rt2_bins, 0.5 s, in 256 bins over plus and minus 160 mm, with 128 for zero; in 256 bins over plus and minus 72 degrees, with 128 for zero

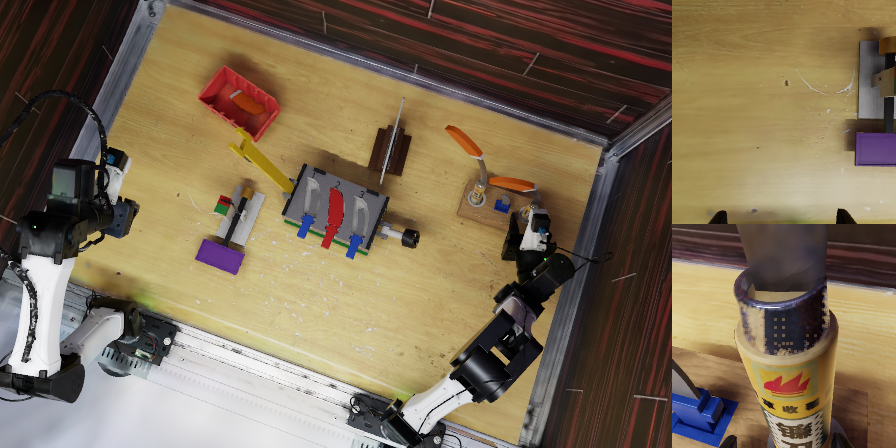R 500 -425 64, 89 27 -36, 28 -96 -1, 44. L 215 333 263, 41 0 -91, 0 -100 0, 50. Camera 69 -144 1469, 20 7 -98, 33 -94 0

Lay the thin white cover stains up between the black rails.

0 89 132 150 129 133 127 131 128 128 128 128 128 128 119
